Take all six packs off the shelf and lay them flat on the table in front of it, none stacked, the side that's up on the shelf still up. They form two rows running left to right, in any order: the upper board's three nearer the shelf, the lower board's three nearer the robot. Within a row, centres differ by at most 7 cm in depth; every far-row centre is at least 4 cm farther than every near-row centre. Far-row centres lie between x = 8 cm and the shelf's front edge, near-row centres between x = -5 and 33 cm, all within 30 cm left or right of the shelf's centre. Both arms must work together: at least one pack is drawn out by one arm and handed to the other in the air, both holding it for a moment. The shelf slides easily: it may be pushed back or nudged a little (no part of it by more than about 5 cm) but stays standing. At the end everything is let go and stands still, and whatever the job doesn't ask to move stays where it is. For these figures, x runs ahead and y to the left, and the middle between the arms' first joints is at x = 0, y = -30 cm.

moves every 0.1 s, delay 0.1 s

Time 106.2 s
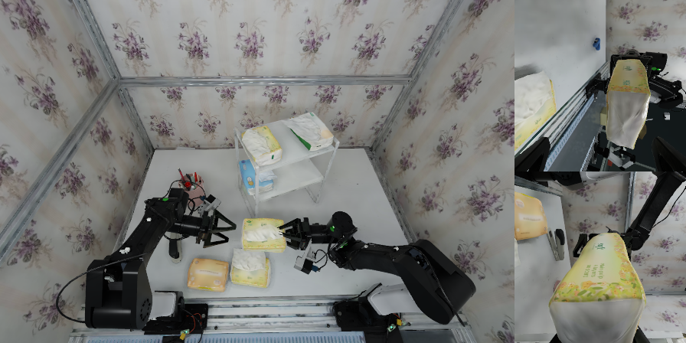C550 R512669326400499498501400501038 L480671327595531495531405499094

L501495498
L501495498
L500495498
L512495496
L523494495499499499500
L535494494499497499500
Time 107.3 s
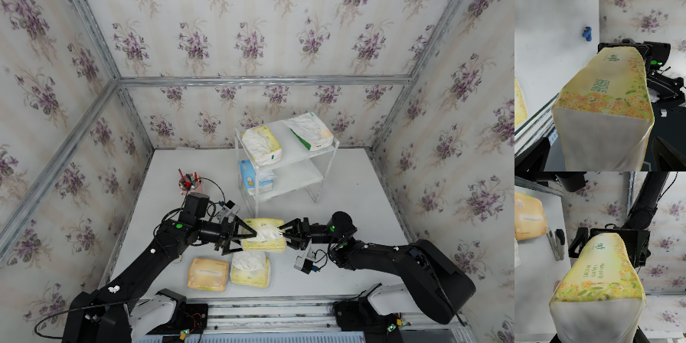C550 R512669326400499498501400501038 L497669320595529491529404501094

L502499515502492501460
L500502511502494501460
L499503508502495501460
L499503507502496501468
L499502506503497501477
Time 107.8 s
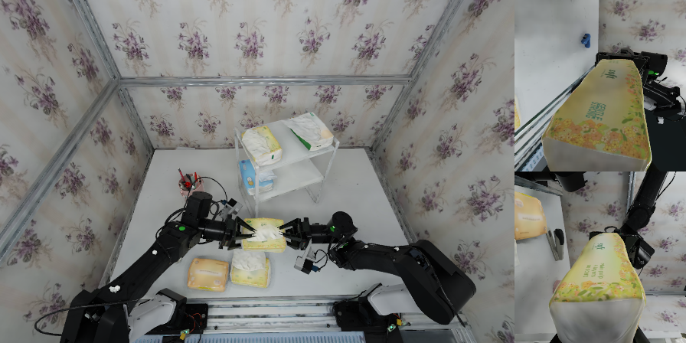C550 R512669326400498498502400501037 L498668323596529495529404504043

R500502500 L500502506503497501483
R500503500 L500502506503497501483
R500503500 L499502506502497501483
R500503500 L499502507502497501490
R500503500 L499502507502497501490
R500503500 L499502506502497501490
R500503500 L499502506502497501490
R500503500499500499540 L500503506502497501490
R500503501499500499540 L499503506502497501490
R500501501500500500538 L499503506502497502485
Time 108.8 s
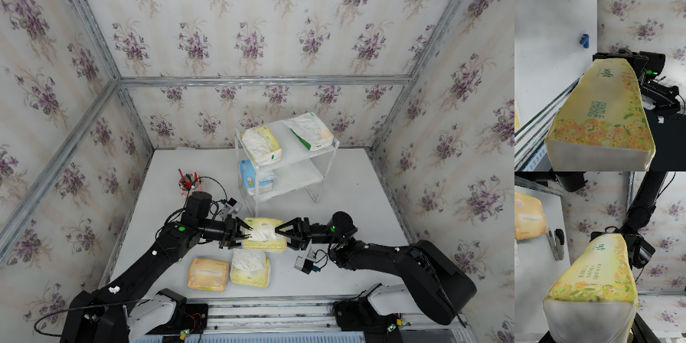C550 R512669326400499498501400501063 L498668323596528495529404503036

R500499501500501501513 L499503505502497501488
R500499501500501501506 L499503505502497501488
L499503505502498501488
L499503505502498501490
L499503505502498501490
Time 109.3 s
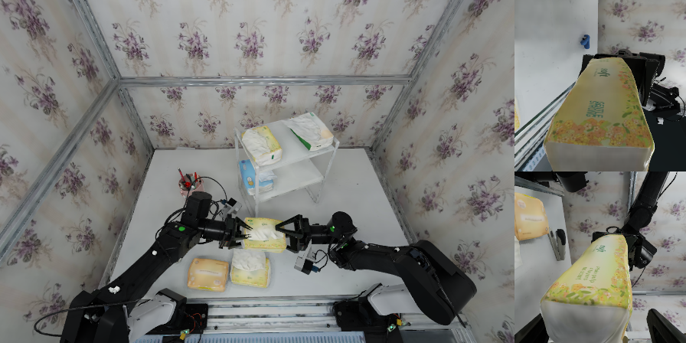C550 R512670326400499498501400502088 L498668323596529496529404504035

R513497501 L499503505502498501490
R526496501 L499503505502498501490
R536492501496502501500 L499503505502498501490
R539487500493502501500 L499503505502498501490
R527487496485502501500 L489508510502497503490
R516490496478504500500 L479513516502497505490
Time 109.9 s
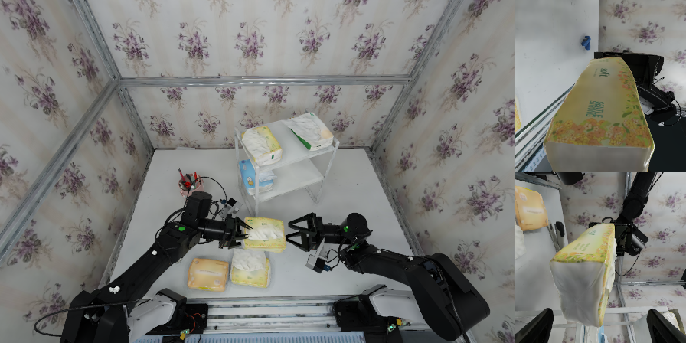C550 R523667328400497504503400504088 L498668324596529497530405503035

R507495497475504500500 L470518519501497507490
R504497500475506500500 L467516517501500508490
R503501505475507500500 L467514513502502507490
R502502506481506499500 L478508504502504504490
R502502506482507500500 L479511501501504504490
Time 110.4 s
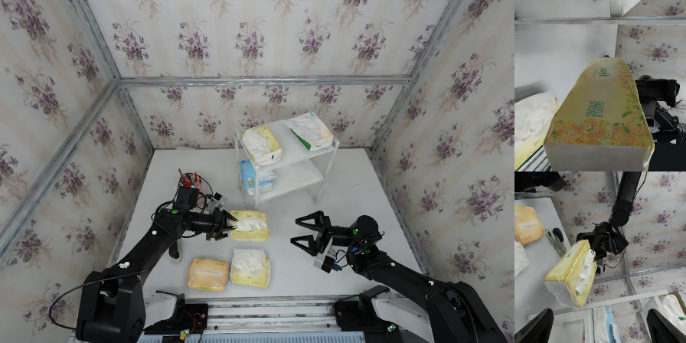C550 R526664326400498509504403525088 L485676335592540506540408506035

R502501506482507500500 L477514502501503504490
R502498505481508501500 L470517510500501505490
R501499505484506501500 L477513507500502504490
R500500506483507501500 L480516505500503505490
R500501508481508502500 L480520505500502505490
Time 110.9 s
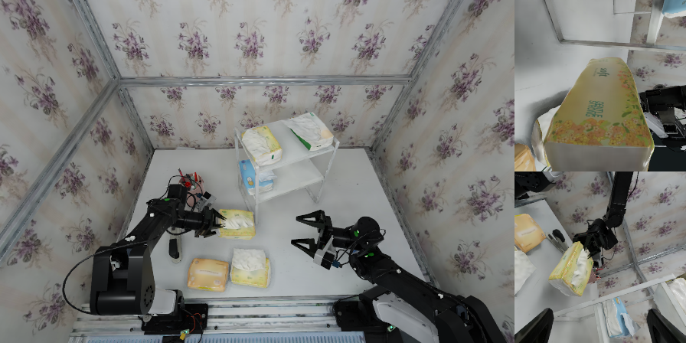C550 R527663327401499515507409542088 L475684340589546506545411506034

R500499508482508502500 L479521507499501505490
R501499509479510503500 L485527505499501505490
R500500510476511504500 L493530501500502505490
R500499510474512505500 L498531499500502504490
R500499511473513506500 L501532497499501503490
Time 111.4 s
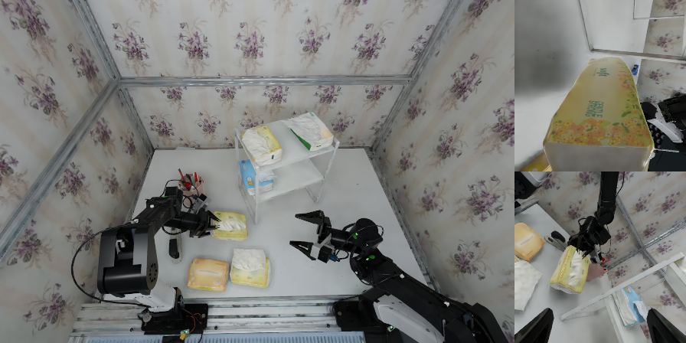C550 R526664328403501523513421560088 L469694343585552507552415505034

R501499512472514506500 L502528497499501502490
R501499513472514507500 L503522498499501502490
R501498514473515508500 L502514498
R501496514473515509500 L503507497
R501494514474515510505 L503508495496500499540
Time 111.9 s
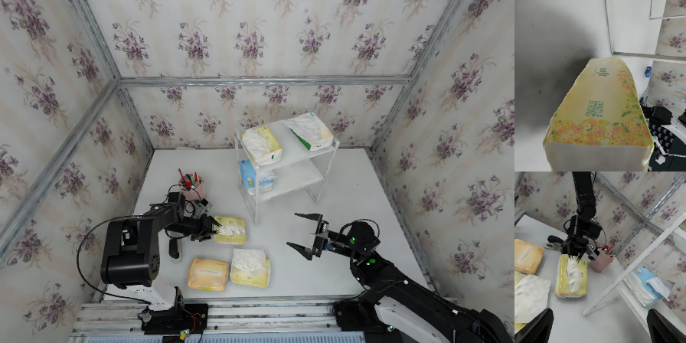C550 R525666329407506535527446580088 L468703343583555507555417503034

R502491514475515511505 L503513494496500499540
R502489515476516512500 L503512492495500499538
R502487514478516513500 L503508492495500499514
R502487514478516514500 L503503494495500499507
R502487514478516515500 L503502494495500499500
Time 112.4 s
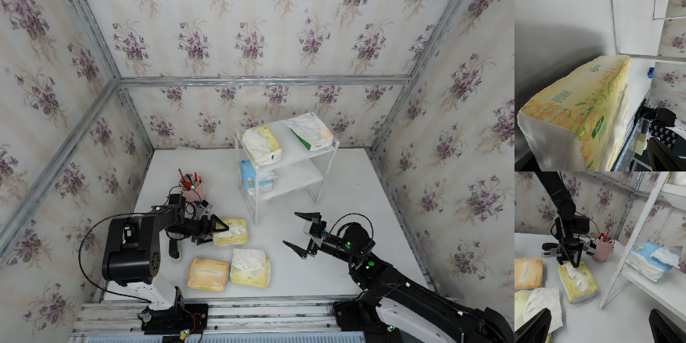C550 R524668332412511547543476587092 L468706344583555508555417502086

R502487515479516516500 L491501492495500499500
R502487515479516516500 L479501491495500499500
R502488515480517517500 L471490490494498499500
R502488514480517517500 L470478490495497499500
R502488514482516517500 L479464488495493498500
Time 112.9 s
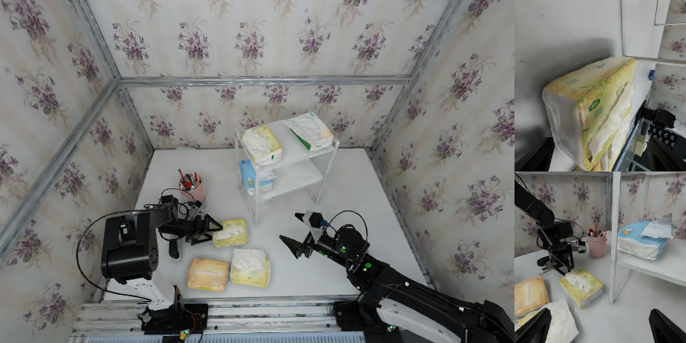C550 R523669334419514557559507581092 L461706344582556511555417505086

R503488514483516517500 L487456486495489498500
R503487513487513515500 L494456487495488498500
R502487512487513516500 L491461489494483497500
R501487513486514518500 L487468491492479496500
R499488512484515520500 L482471492491475495500
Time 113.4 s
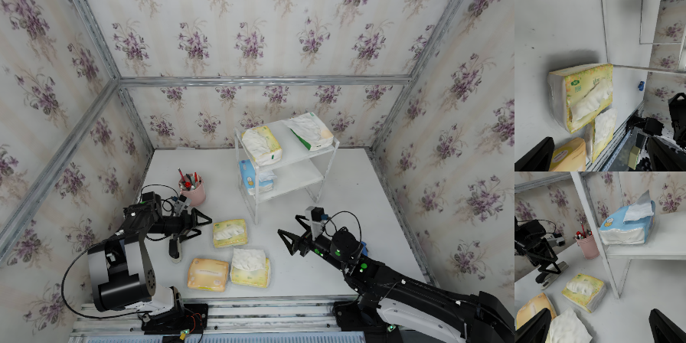C550 R523671336427517566567532567092 L453691344579556526556417510086

R500487513484516521500 L482473491491474494500
R501484513485517523500 L483476492491474494500
R501483514486518523500 L484477493492474494500
R500484514486518524500 L488483494492479494500
R500483514487518525500 L490488495493483495500
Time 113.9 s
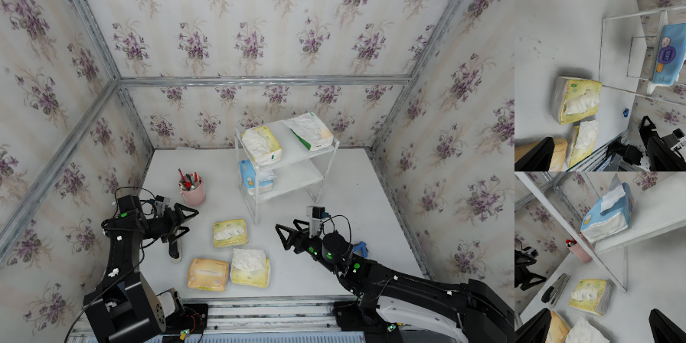C550 R522675338436522573569557544092 L445679343568555549548416527086

R500483515487518526500 L495497496493489495500
R500483515488518526500 L498501497494493496500
R498483520488518526500 L500502497495496497500
R495485523488518526500 L501503496496498498500
R493485525490516524500 L501502496497498499500
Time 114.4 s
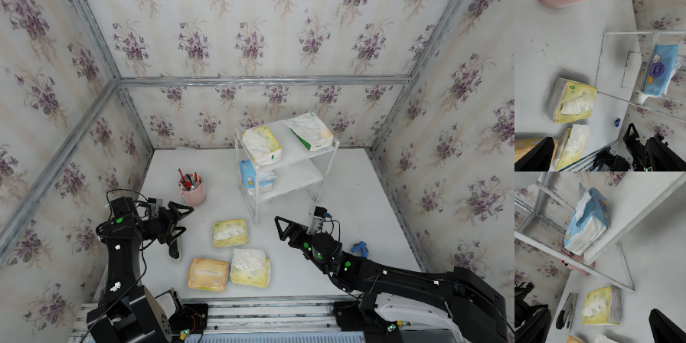C550 R521676342446524581561577518092 L443677343564554555541416535086

R494484524493514521500 L501502496497499499500
R495483522495512518500 L501502496498499499500
R496482520497510516500 L501502496
R498483518499508513500 L501502496498499499500
R499485516500507511500 L502502496
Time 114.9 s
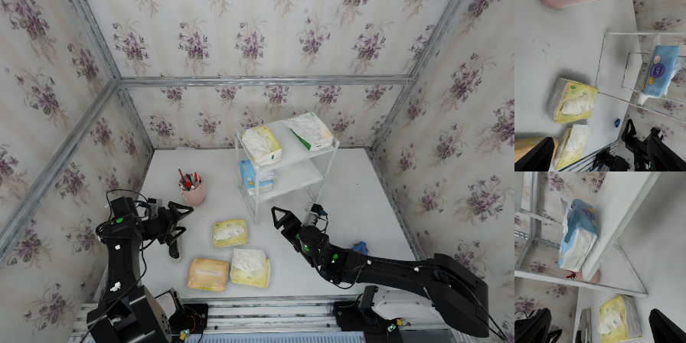C550 R518677348452526584548588501092 L442677343563555555541416536086

R498485516500507510500 L502502496
R497484516500507510500 L502502496
R497484517500507510500 L502502496497499498500
R499485515501506508500 L502502496497499498500
R500486512502505506500 L502502496497499498500
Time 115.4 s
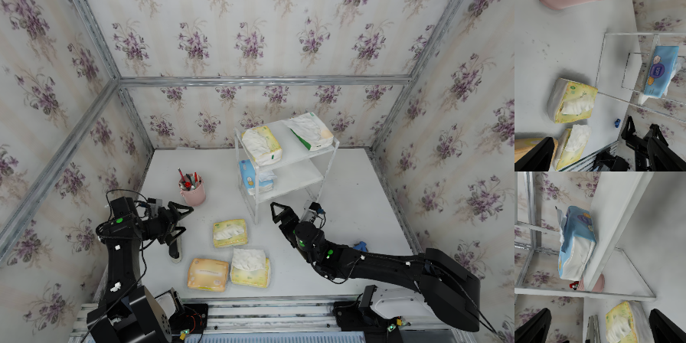C550 R516677351455526585542591495092 L442677343563555555541416536086

R501485509503504505500 L502502496497499499500
R501484508503503505500 L502502496
R501484508503503505500 L502502496
R501485508503503504500 L502502496
R501485508503503504500 L502501496
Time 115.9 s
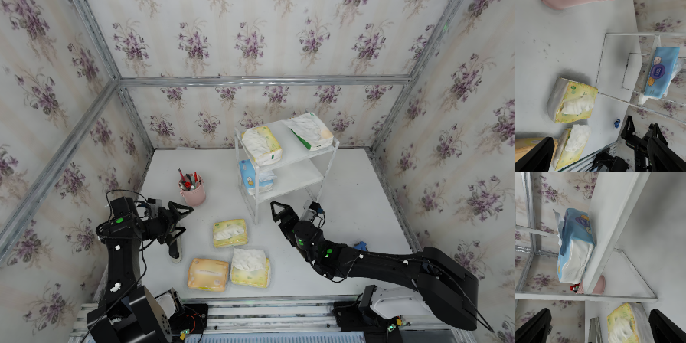C550 R516677352456526586541591493092 L442677343563555555541416537086

R500484508503503504500 L502501496
R501484508503503504500 L502502496
R501485508503503504500 L502502496
R501486508503503504500 L502502496
R501486508503503504500 L502502496
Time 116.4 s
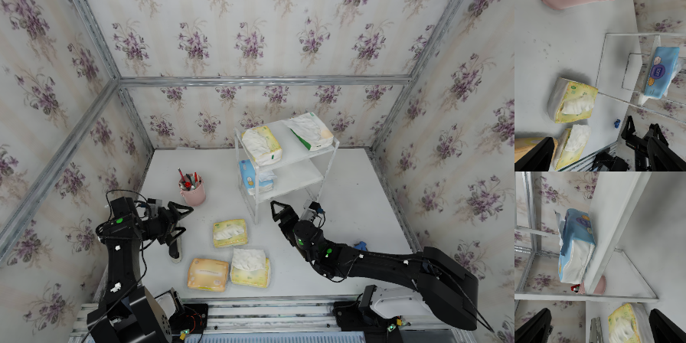C550 R516677352456526586540591493092 L442677343563555555541417537086

R501486508503503503500 L502502496
R501486508503503503500 L502501497
R501486508503503503500 L501501498
R501486508503503503500
R501486508503503503500
R501488506503502503500
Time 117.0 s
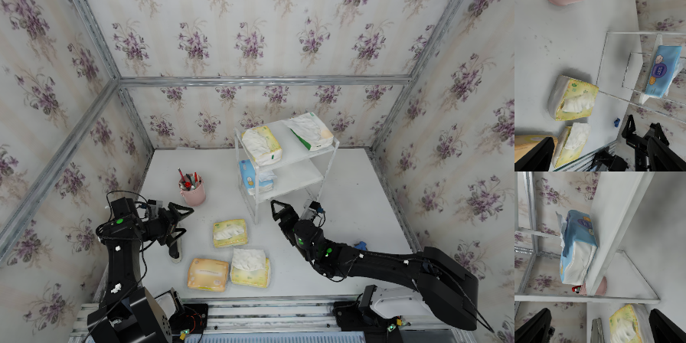C550 R516675352456525586539592493092 L443677342563555554540417538086

R501493504502501502500
R500497502
R500498501
hold
hold
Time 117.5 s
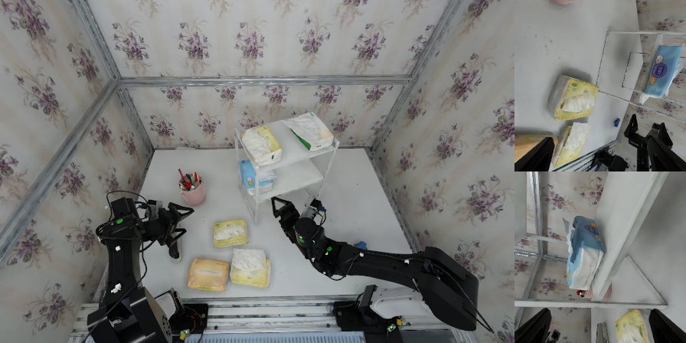C550 R517673354457523587537593494092 L443677342563555554540417538086

R498500506500502503500
R496501511499504506500
R493502521497506512500
R491500528496508516500
R488498536497506515500
R484497539498504511500
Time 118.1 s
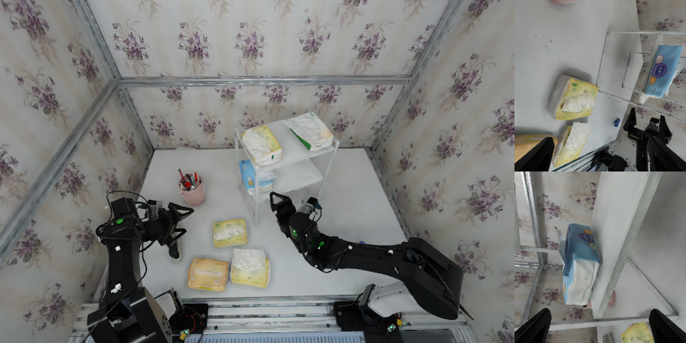C550 R514675361461522589529595489092 L443677342563556554540417538086

R486497531499501508500
R483498529500498505500
R481500530500497503500
R483501527500497502500
R484502523500497501500
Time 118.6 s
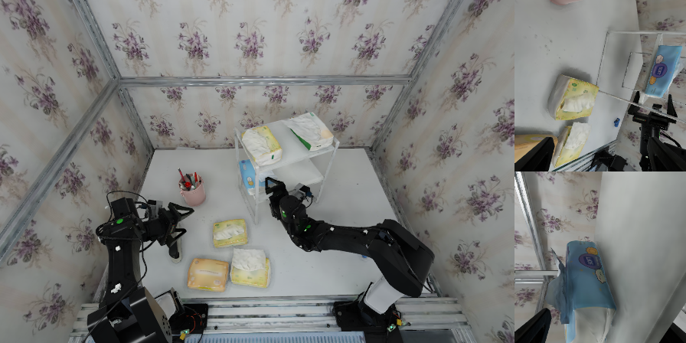C550 R509675376464520591521597487092 L443677342563556554540417538086

R486502519500496501500
R489508512498496498500
R495514505497496494500
R499524498494495489500
R501532496492494485500
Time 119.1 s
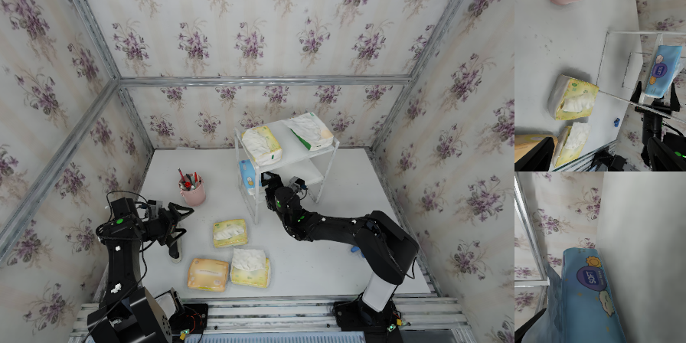C550 R507676382464521591521597486092 L443677342563556554540417538086

R502534496492494485500
R502532496492495486500
R510529494493495488500
R520528492493495489500
R530528486493495491500
